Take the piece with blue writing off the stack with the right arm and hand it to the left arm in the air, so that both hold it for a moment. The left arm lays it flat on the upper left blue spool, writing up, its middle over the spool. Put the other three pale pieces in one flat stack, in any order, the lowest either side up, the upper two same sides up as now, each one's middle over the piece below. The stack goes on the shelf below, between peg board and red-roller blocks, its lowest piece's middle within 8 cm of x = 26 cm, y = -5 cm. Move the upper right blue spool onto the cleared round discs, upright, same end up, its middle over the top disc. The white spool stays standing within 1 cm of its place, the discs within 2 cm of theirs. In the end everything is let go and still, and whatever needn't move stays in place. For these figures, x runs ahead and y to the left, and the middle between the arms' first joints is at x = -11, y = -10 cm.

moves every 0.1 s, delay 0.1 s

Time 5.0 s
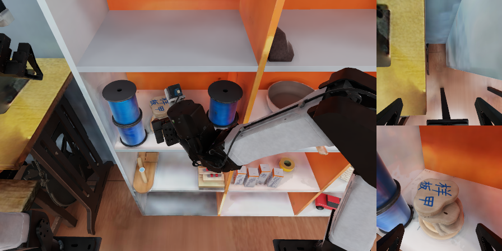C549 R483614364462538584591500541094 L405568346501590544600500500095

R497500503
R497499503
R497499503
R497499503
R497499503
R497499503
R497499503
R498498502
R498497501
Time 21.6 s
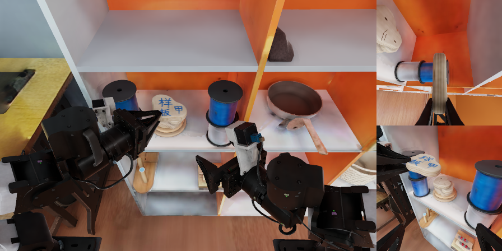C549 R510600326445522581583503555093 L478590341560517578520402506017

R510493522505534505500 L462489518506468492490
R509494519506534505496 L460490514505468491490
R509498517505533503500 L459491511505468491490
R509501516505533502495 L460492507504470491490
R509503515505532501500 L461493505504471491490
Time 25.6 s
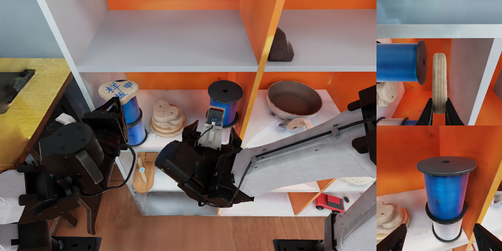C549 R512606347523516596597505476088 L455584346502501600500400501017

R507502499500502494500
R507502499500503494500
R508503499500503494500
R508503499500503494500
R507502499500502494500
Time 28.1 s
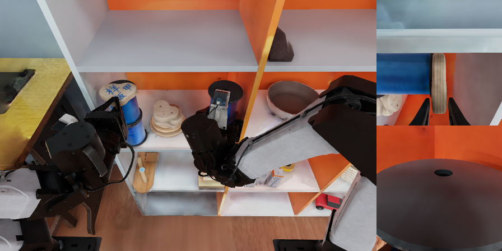C549 R519609364528515595596498472075 L453589351501501600500400501040

R502507501498501496460 L502500502500501500530
R502507501498501497460 L502500501500501500524
R503507500498501497490 L502500501500501501510
R503507500498502497490 L502500502
R503507500498502497490 L502500502
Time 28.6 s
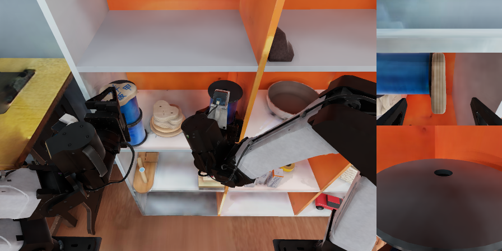C549 R519609364528515595596498472075 L453589351501501600500400501084

R503507500498501497490 L502500502
R503507500498501496490 L502500501
R503507500498501496490 L502500502
R503507500498502497490 L502500501
R503507500498502497490 L502500501
R502500500499502498490 L501497497501501500500
R502492500 L500495493501501499500
R500485498500502499490 L499497486
R499478495501502500490 L499501480
R496473489502502502490 L500506477499499504500
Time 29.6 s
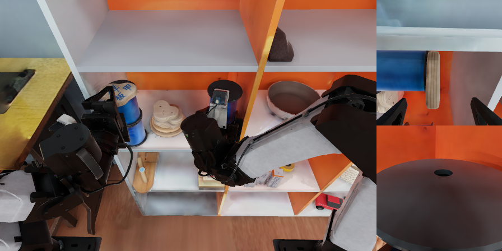C549 R519608364528516595596495472075 L453587347503498600496400499084

R493470482503502502490 L501508477498498508500
R494474470503500502490 L503507481497498512500
R499480461503499500490 L504506486497498514500
R505486466 L502505492497498513500
R513490464502499499490 L507506497496499517500
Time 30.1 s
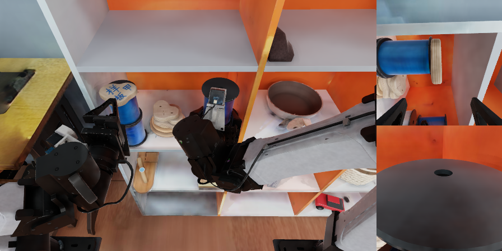C549 R514601355520515597598500480075 L456589340505501600504400500084

R518491462502498500490 L512505500496501520500
R518491464503497500490 L515503501497502518500
R526487469503497500490 L517505502496503521500
R535489473502496499490 L520507503495504524500
R533492480501498497490 L517504502496504520500
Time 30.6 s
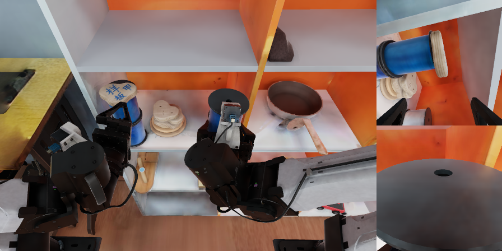C549 R518598341509516598600503491075 L459592340505507600524403505084

R535491487501499497490 L517505501496504518500
R536494493500500495490 L516506501496505518500
R545497494500500494490 L519507501496505519500
R536496497500501495490 L515505501497505515500
R535496497500500494490 L515506500497505516500
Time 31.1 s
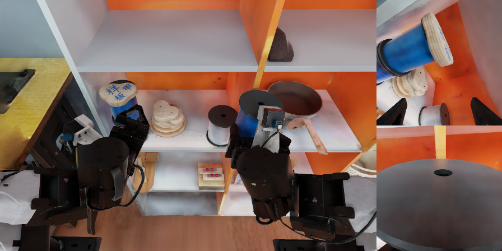C549 R533594337505514599600506494075 L464595341507514599544411509084

R535498496499498493490 L516506500496506518500
R542499495498498493490 L519506501496506519500
R544497494498497493490 L521509501495507522500
R541500495497496491490 L521513500494508525500
R526507496495496489490 L516510500496506520500
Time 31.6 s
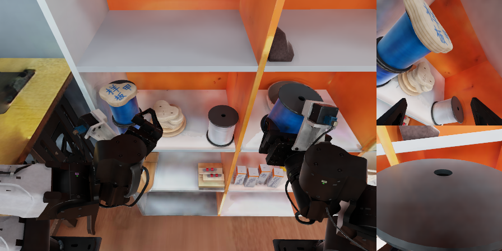C549 R550588336504510599599511495075 L468598342509521597561422511084

R514512497494495488490 L516510499496507521500
R506513497493493489490 L516511499495507524500
R505507498496495494490 L519512499494508527500
R504504498497497496490 L520514499494509528500
R498503499498497497490 L517517498493509529500
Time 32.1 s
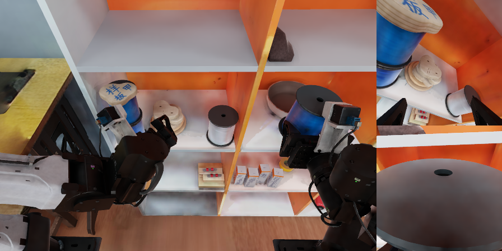C549 R558590335503513599600503497075 L474602342509530595580441511084

R498501499499498498490 L516519497493509530500
L515518497493509530500
R501498500 L514518496493510529500
R501498500 L512518497493509529506
R501497500 L511518498493508528506
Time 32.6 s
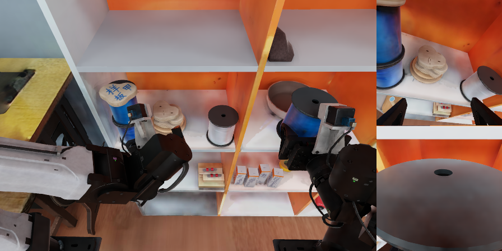C549 R557591335500514599600501500075 L479609342506542591596474505086

R502497500 L509517504493502524506
R502497500 L505516510494497521500
R502497499 L502516518495490516500
R501497499 L498515524496485512500
R502497499 L493513528498482508500
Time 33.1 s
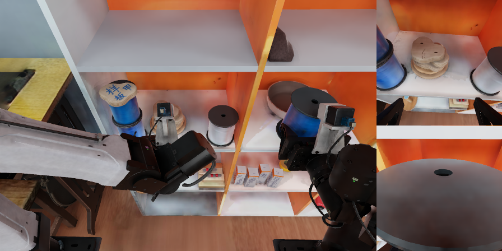C549 R557591335500515599600500500075 L483615345496550587600495507092

R502497500 L490510526500482505500
R502497500 L489507522502484504500
R502497500 L490503515502489503500
R502497500 L491501513503491503500
R502497500 L492500512503492503500
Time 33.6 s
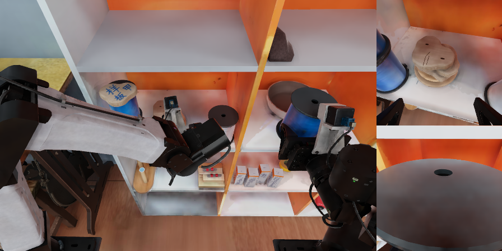C549 R557591335500515599600500500075 L482620353480552583597498524092

R502497500 L494500514503492503500
R502497500 L495501513502493503500
R502497500 L494501511502493504500
R502497500 L494501511502494504500
R501497500 L494501511502494504500
